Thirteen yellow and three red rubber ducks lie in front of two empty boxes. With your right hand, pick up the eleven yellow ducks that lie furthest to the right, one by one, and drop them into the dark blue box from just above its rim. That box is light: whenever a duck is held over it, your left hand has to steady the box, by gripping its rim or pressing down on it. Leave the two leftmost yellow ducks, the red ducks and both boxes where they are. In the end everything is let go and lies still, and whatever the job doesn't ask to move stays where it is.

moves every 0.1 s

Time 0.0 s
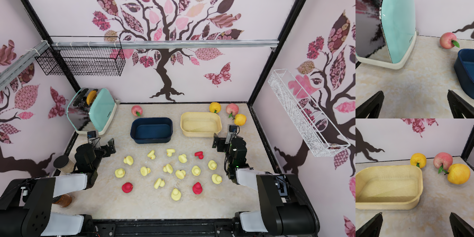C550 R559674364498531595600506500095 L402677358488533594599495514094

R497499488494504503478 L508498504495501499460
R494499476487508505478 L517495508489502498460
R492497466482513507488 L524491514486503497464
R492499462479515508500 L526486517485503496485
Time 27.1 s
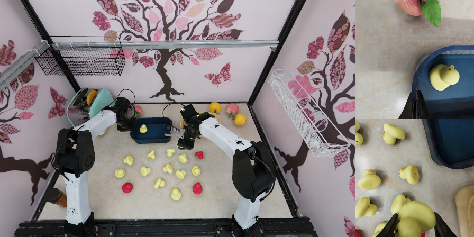C550 R503676351464592513522495597049 L433690386510592537599487505005

R454490529506508510490
R455490529506508510490
R455491530507508510490
R455491530507508509490
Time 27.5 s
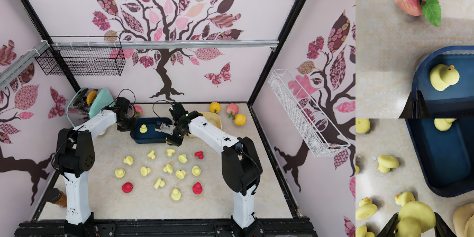C550 R489676357459589518528494596049 L433690386510592537599487505005

R455491530507508509490
R455490531507508509490
R456491531507509509490
R456492531507509509490
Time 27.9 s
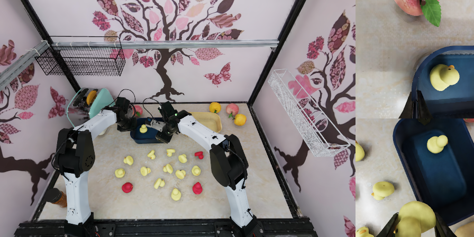C550 R476677363455586523534492594049 L433690386510592537599487505005

R456494530507509509490
R469493524506507508490
R472495523506506507490
R474494523506506507490
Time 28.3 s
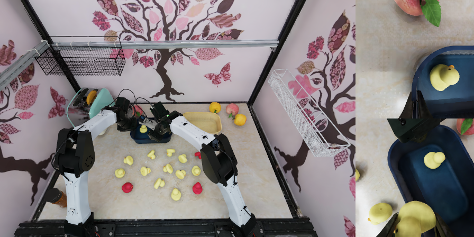C550 R467678367453584527539492592049 L433690386510592537599487505005

R472494524507505507490
R477494518506504506490
R481496515505504506490
R483495516505504506490
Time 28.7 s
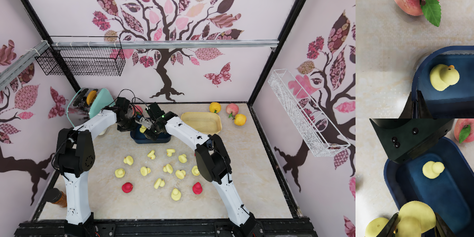C550 R461680370452583530543492590049 L433690386510592537599487505005

R483494518506503506490
R484495517506503505490
R484495515506502505490
R485494514506502505490
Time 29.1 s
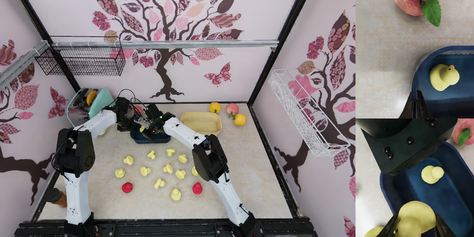C550 R458682372452582531544492589049 L433690386510592537599487505005

R485494514506502505490
R485494515506502505490
R487492514506502505490
R490491512505502505490
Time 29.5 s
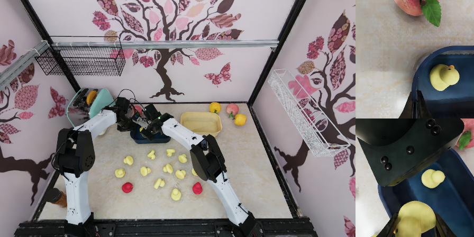C550 R456683373451581532545492589049 L433690386510592537599487505005

R492490511505501505490
R493490511505501504490
R493490511505501504490
R493490510505501504490
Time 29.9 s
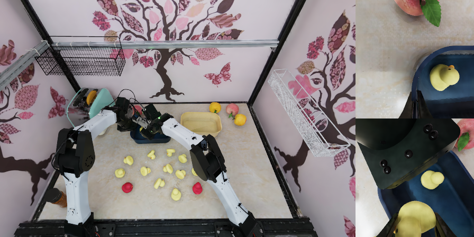C550 R456682374451580534546491588049 L433690386510592537599487505005

R494491509505501504490
R496495507503501503490
R498498504
hold
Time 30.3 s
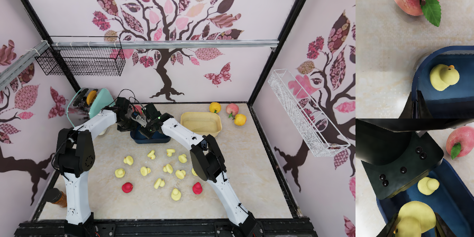C550 R454680376448577537547490588049 L433690386510592537599487505005

hold
hold
R501502500
hold
hold
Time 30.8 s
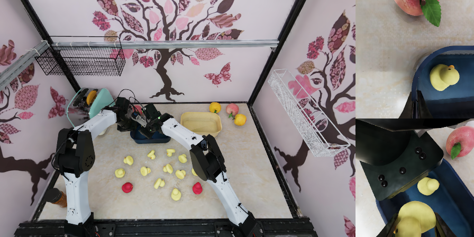C550 R454681376448577537547490588049 L433690386510592537599487505005

hold
hold
hold
R501499499500500499524
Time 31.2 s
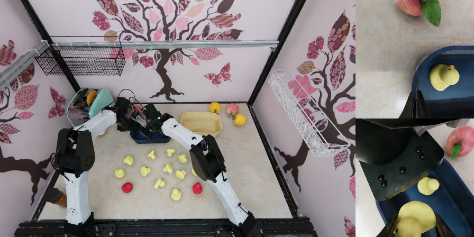C550 R454681376448577537547490588049 L433690386510592537599487505005

R501499499500500499524
R501500499500500499522
R501501499
R501501498
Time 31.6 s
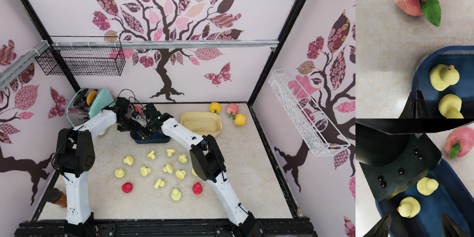C550 R454680376449577537547489587072 L433690386510592537599487505005

hold
hold
R510496492499497498500
R521491484498496496500
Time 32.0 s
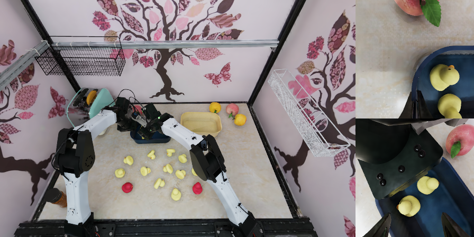C550 R455682375450579536547490588072 L433690386510592537599487505005

R532489477497494495500
R536479472498492495500
R537469474500492497500
R537468476500492498500
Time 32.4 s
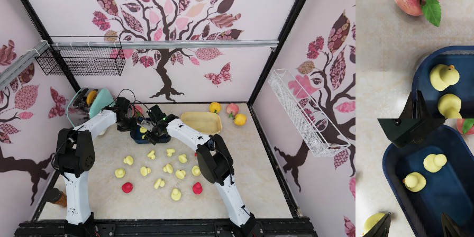C550 R464683368455584530543491590072 L433690386510592537599487505005

R537476473499491497500
R537484471498490496500
R538489469497490495500
R538490469497490495500
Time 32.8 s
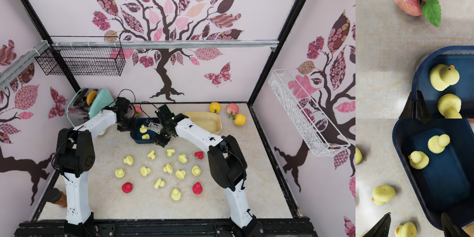C550 R477679360458587524536491593072 L433690386510592537599487505005

R538488469498491496500
R538488468498491496500
R538489468498491496500
R537490468497490496500
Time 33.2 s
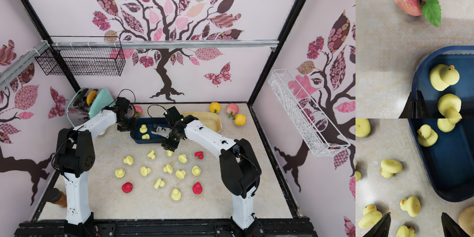C550 R489678352462590520530492595072 L433690386510592537599487505005

R538492468497490496500
R538494467496490496500
R539496466496490495500
R538496466496490495500
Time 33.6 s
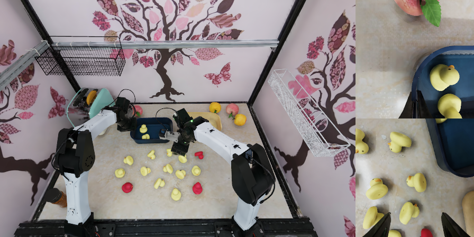C550 R500677345467593515523493597072 L433690386510592537599487505005

R538498465496490495500
R538500464495490495500
R539502464495491495500
R538504465495491495500
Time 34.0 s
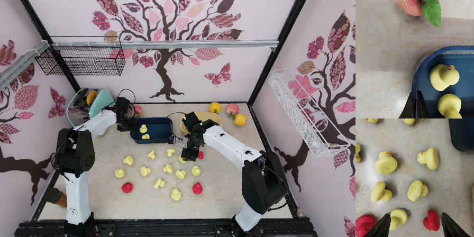C550 R511678337472595509517496598072 L433690386510592537599487505005

R527502472496492497500
R524503475497492497500
R522505476497493497500
R525507475497494497500
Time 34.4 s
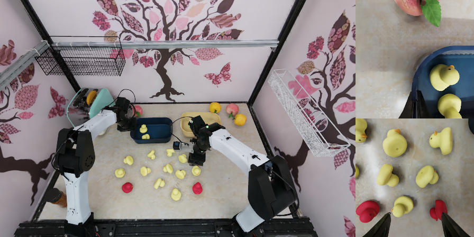C550 R517679333474596506512497599072 L433690386510592537599487505005

R519503480498495498500
R516503483498495498500
R513504485498495498500
R514506484498496498500
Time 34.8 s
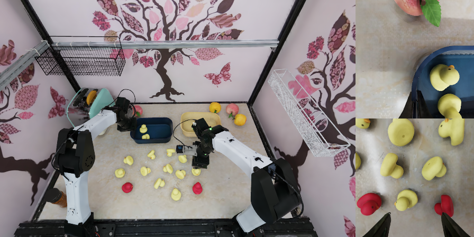C550 R522682330477597503508499600072 L433690386510592537599487505005

R514506485498497498500
R513504486499497499500
R512503488499497499500
R511503488499497499500
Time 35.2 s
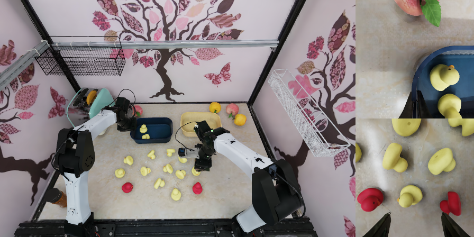C550 R525684328478598501507501600072 L433690386510592537599487505005

R510503488499497499500
R508501489500497499500
R506499490
R505498492
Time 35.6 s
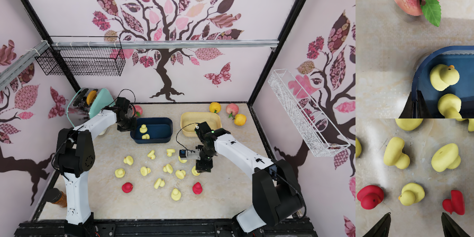C550 R526685327480598500506501600072 L433690386510592537599487505005

R505498492
R505499491
R505499491
R504499493
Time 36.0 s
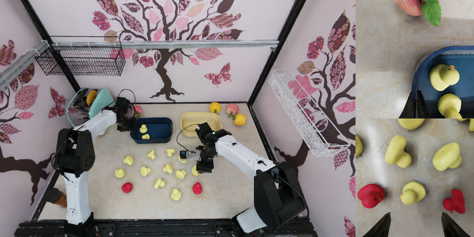C550 R527684326479598501505500600072 L433690386510592537599487505005

R502499496
R501500496
R501501497
R501501497
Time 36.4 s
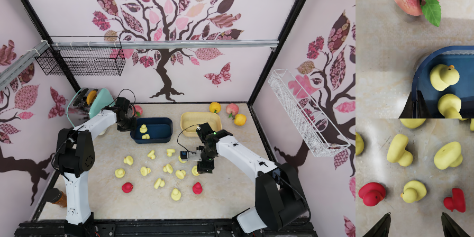C550 R527684325479598501504500600072 L433690386510592537599487505005

hold
hold
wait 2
R497510500
R494520500
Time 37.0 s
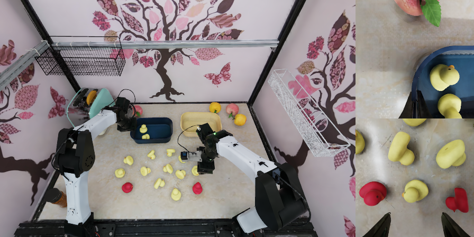C550 R527685325480598500504500600072 L433690386510592537599487505005

R492526501
R491526504
R490524506
R491517507
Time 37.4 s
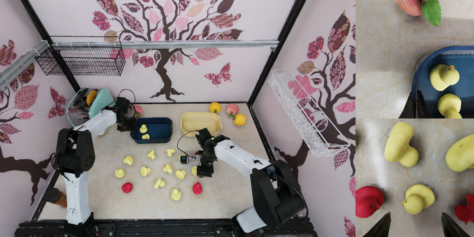C550 R527692324480598500504501600072 L433690386510592537599487505005

R491515507
R492514506
R492515503
R493515502
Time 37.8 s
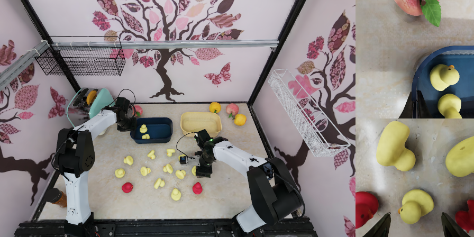C550 R526694324479598501504500600072 L433690386510592537599487505005

R493515502
R493515503
R493514503
R494511503
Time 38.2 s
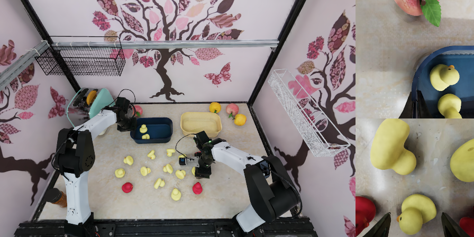C550 R526697324480598501504500600072 L433690386510592537599487505005

R495508502
R496506501
R496506501
R497506500
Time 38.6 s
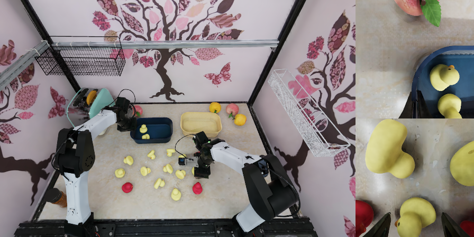C550 R525698325479598501504500600072 L433690386510592537599487505005

R498504500
hold
hold
hold
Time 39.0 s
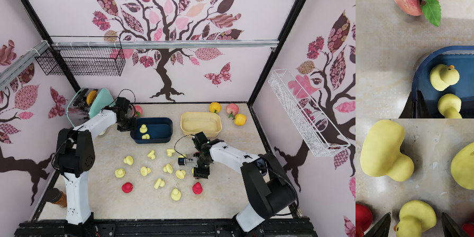C550 R524699325479598500505501600072 L433690386510592537599487505005

hold
R500500500499500500460
R500500500500500500460
R500500500500500501460
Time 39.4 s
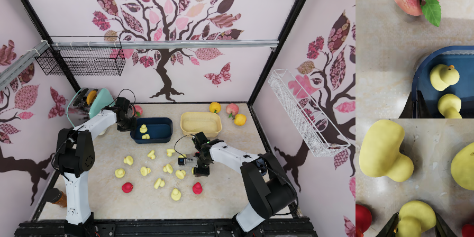C550 R524699325479598500505501600050 L433690386510592537599487505005

R500499501500500501460
R500499500500500501460
R500499500500500500460
hold
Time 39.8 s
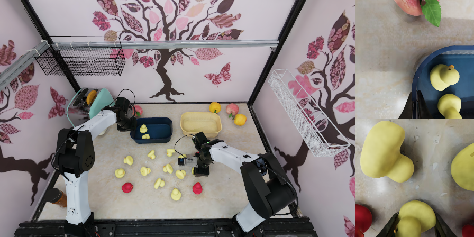C550 R524699325479598500505501600049 L433690386510592537599487505005

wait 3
R500485501
R500472501
R496459505501501501490
R493451509503503503490
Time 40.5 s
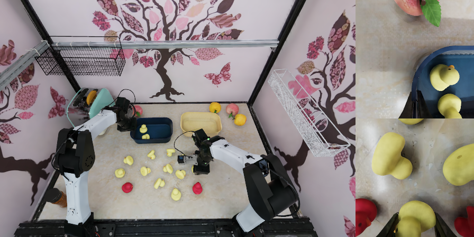C550 R523693326479598501505500600049 L433690386510592537599487505005

R487453512504505505490
R484458512503507506490
R479466516503509506490
R475469520503510507490
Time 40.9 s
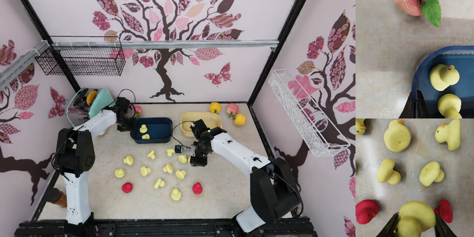C550 R518681332473596507512496599049 L433690386510592537599487505005

R471475524504510507490
R470482527503511507490
R469487529503511507490
R467488533504511508490
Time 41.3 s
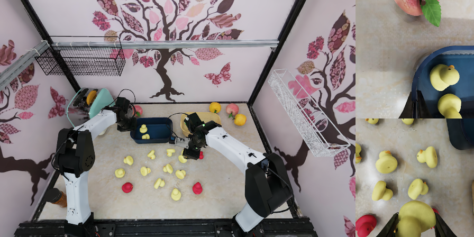C550 R510677339469594512521495598049 L433690386510592537599487505005

R465488535506511509490
R464488537507511509490
R464489537507511509490
R463489539508511509490
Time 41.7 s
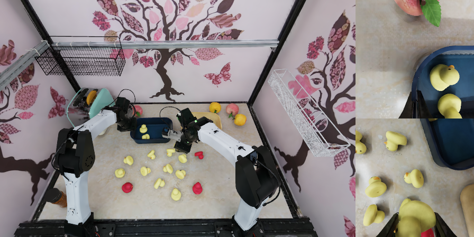C550 R500676348464592518530493595049 L433690386510592537599487505005

R464491540508512509490
R464491541509512509490
R465491542509512509490
R465491543509512508490
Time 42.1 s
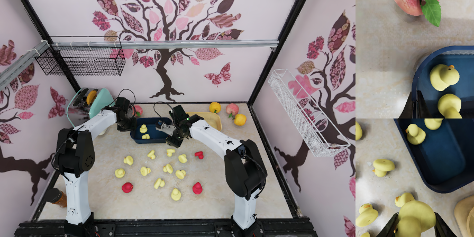C550 R490676357459588525540492592049 L433690386510592537599487505005

R465491543510512508490
R465491543510513509490
R465492542510513509490
R465492543510513509490
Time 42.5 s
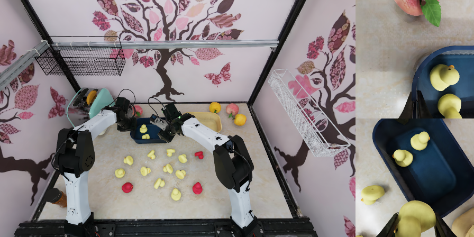C550 R481677365457584532548491587049 L433690386510592537599487505005

R464492544510513509490
R465493543510513509490
R475492533509510507490
R478493530508510507490
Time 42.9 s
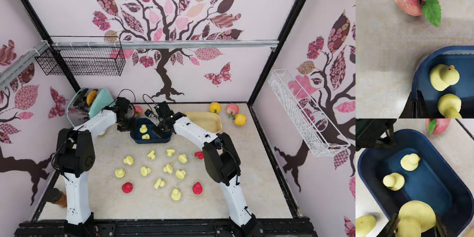C550 R472678375455580540556490582049 L433690386510592537599487505005

R480493529508509506490
R477492531509509507490
R482494524508507505490
R485496520507506504490
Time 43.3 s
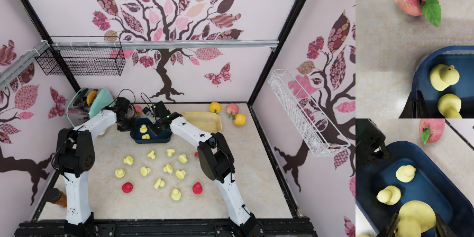C550 R467680381455577545561490578049 L433690386510592537599487505005

R486495520507506504490
R486494521507506505490
R487494520507506505490
R488495518507505504490
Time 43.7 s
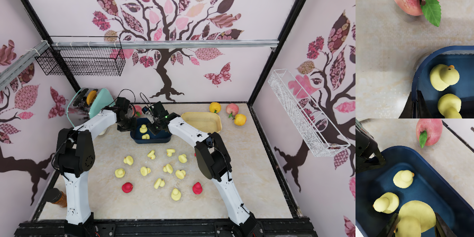C550 R464681383455576547564491576049 L433690386510592537599487505005

R488494517507505504490
R487493517507505504490
R487493516507505504490
R490492515507504504490
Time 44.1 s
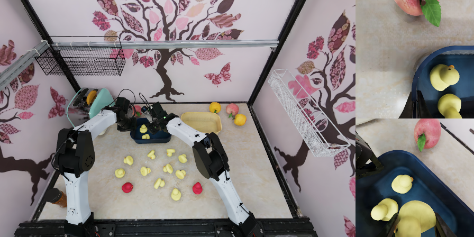C550 R462682385455574549566491575049 L433690386510592537599487505005

R492492513506503503490
R494491512506503503490
R494491511506503502490
R495492511506503502490
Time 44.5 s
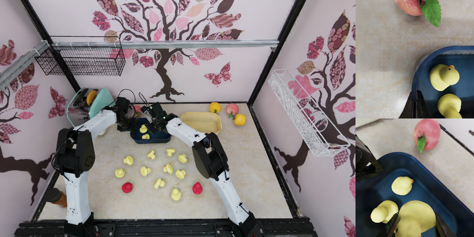C550 R462682386454574550566490574049 L433690386510592537599487505005

R495492511505503502490
R495493509505502502490
R496494506503501502490
R498497503
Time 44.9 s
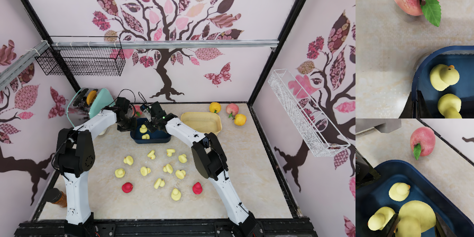C550 R461680388454571554568489573049 L433690386510592537599487505005

hold
hold
hold
hold
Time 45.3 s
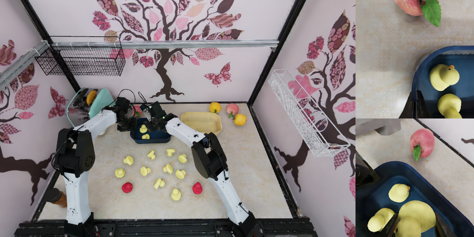C550 R460680389454570554568489572049 L433690386510592537599487505005

R500501499500500499520
R500500499500500499520
R500500499500500500518
hold
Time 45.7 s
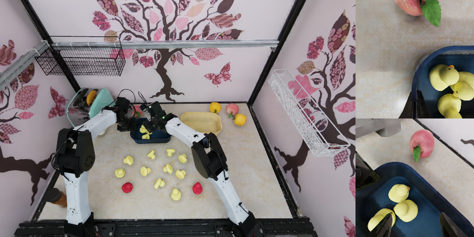C550 R460680389454570555568488572067 L433690386510592537599487505005

R501502499
R501502499
R510497490496503498500
R520493480493506497500
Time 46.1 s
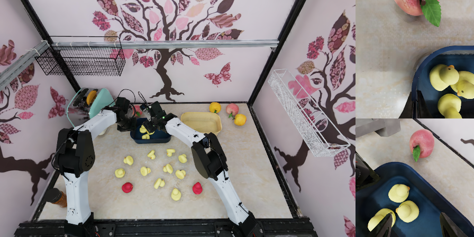C550 R460680389454570555568489572067 L433690386510592537599487505005

R529491471490508496500
R535482465489509496500
R535471465491510497500
R535470466492510498500
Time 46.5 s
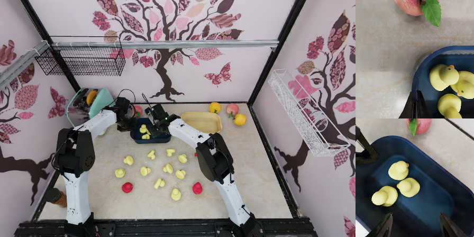C550 R469681379463579549574493567067 L433690386510592537599487505005

R536478464491510497500
R538487463489510496500
R539492462488511495500
R540492462488511495500
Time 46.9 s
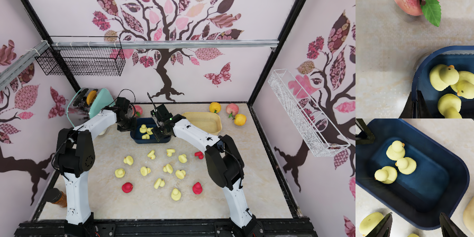C550 R478678369470585544580497560067 L433690386510592537599487505005

R540492462489511495500
R541491462489511495500
R541492462489511495500
R542494462489511495500
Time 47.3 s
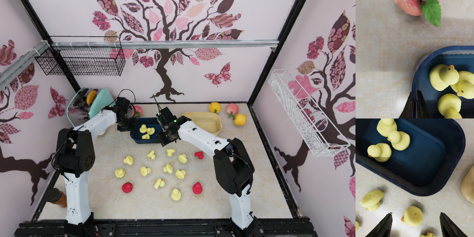C550 R487678359477590537585500553067 L433690386510592537599487505005

R542498462489511495500
R542500461489511495500
R533498472492508496500
R531500475492508496500
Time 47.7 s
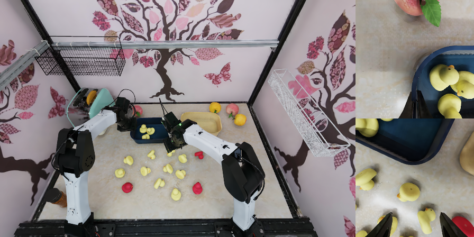C550 R495679350483594530588501547067 L433690386510592537599487505005

R529501478493508497500
R530503476492507496500
R524500480494506497500
R520498484495505498500
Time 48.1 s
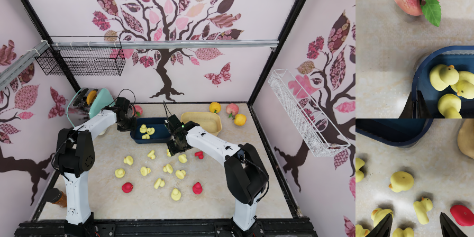C550 R501682345488596525591501541067 L433690386510592537599487505005

R518499484496504498500
R518501484496504498500
R518500485496504498500
R517499487496504499500
